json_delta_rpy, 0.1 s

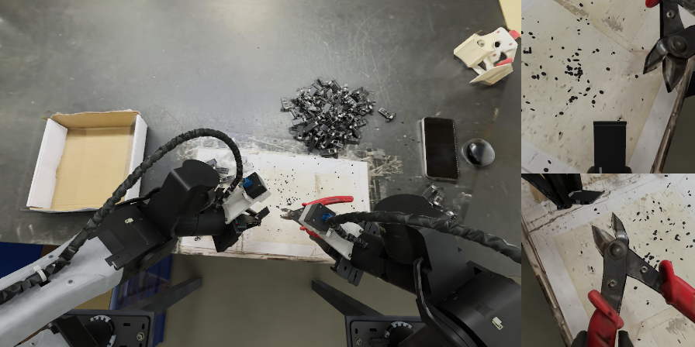R 204 -128 118, 30 54 -78, 87 -50 -2, 19. L 233 -6 81, 8 -71 -70, -86 -40 31, 14. Camera 178 -22 571, 30 1 -95, 2 -100 0

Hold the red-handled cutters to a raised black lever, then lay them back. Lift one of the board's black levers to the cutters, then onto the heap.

{"right": {"position": {"x": 0.0, "y": -0.1, "z": -0.6}, "grip": 0.00}, "left": {"grip": 0.00}}
